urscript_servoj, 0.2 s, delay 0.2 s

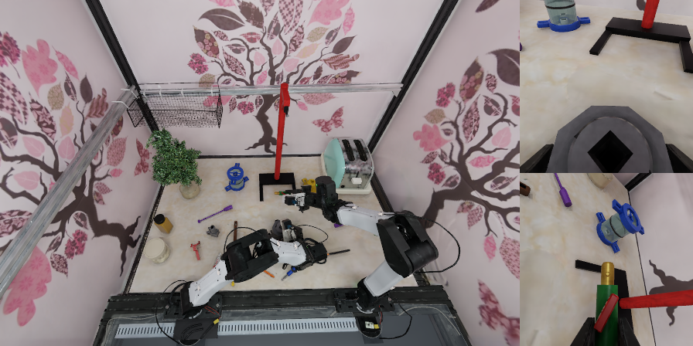R joints 23 95 47 18 -28 -67, 381 -68 146, 54 72 -43, 69 -10 72, 17. L joints -73 132 83 -40 -67 -89, 270 -36 32, 88 27 -38, 29 -96 0, 87. Camera -127 63 894, 65 -1 -76, -3 -100 -1
servoj([0.3937, 1.6554, 0.8281, 0.3063, -0.4934, -1.1729]) # right
rq_move(205) # right
servoj([-1.2695, 2.3121, 1.4506, -0.6917, -1.1661, -1.5534]) # left
rq_move(4) # left

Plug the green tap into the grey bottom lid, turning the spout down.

rq_move(255) # right
servoj([-1.2688, 2.3121, 1.4455, -0.6794, -1.1644, -1.5453]) # left
rq_move(13) # left
